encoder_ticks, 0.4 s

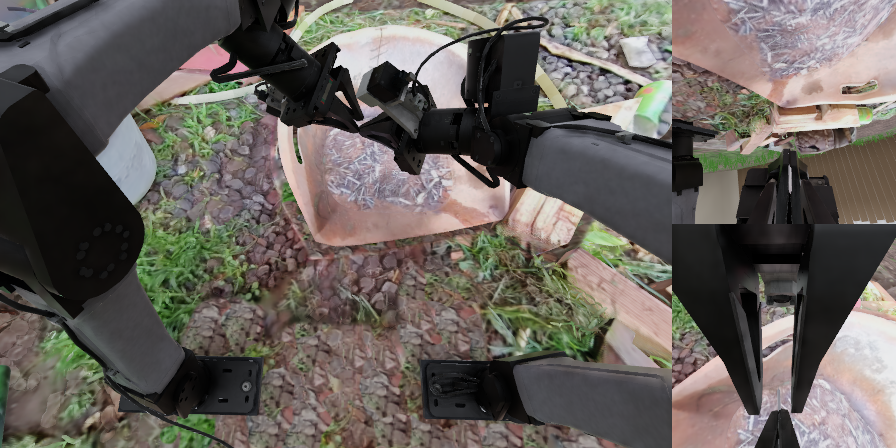R joints 11 88 52 -7 -45 -47, 358 -36 202, 37 80 -47, 93 -32 20, 1. L joints -18 114 103 -67 44 -90, 361 -13 223, -9 -69 -71, 93 -32 19, 18. Camera 53 0 590, 37 2 -93, 2 -100 -2
2169,3052,2644,1973,1532,1512,1,1841,3343,3216,1285,2552,1023,18

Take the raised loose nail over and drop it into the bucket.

2169,3052,2644,1970,1532,1512,0,1841,3338,3202,1298,2544,1020,18
